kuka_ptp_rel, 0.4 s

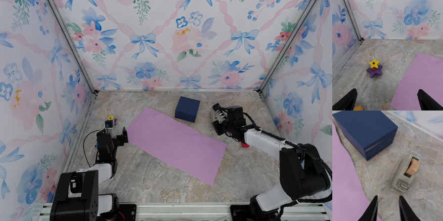R joints 14 91 52 -5 -3 -16, 411 -189 111, 68 23 -69, 46 -87 17, 31. L joints 4 75 14 45 -1 2, 355 339 121, 95 11 -28, 10 -99 -3, 92. Camera -123 75 874, 63 0 -78, 1 -100 0

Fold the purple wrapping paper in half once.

R: PTP_REL {A1 3.91, A2 10.80, A3 12.45, A4 -10.35, A5 -3.13, A6 -7.19}
R: GRIP(30.0)
L: PTP_REL {A1 2.59, A2 -2.60, A3 1.04, A4 -3.76, A5 2.71, A6 0.54}
